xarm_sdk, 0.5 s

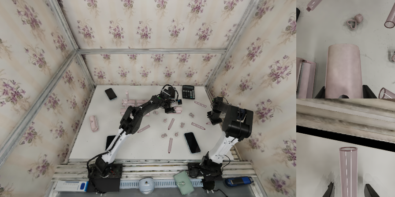R 325 -471 21, 4 -26 -96, -98 -18 1, 40. L 416 -175 67, 9 -71 -69, -99 1 -15, 46. Camera -133 56 875, 63 -2 -77, -2 -100 1
right.set_servo_cartesian([325.1, -470.9, 20.7, 179.4, -15.2, -79.3])
right.set_gripper_position(363)
left.set_servo_cartesian([416.0, -175.0, 67.2, -168.0, -44.9, -99.2])
left.set_gripper_position(417)

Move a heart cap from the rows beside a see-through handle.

right.set_servo_cartesian([323.7, -468.6, 15.7, 179.7, -14.9, -77.9])
right.set_gripper_position(165)
left.set_servo_cartesian([416.0, -174.9, 58.1, -168.3, -44.7, -98.6])
left.set_gripper_position(681)
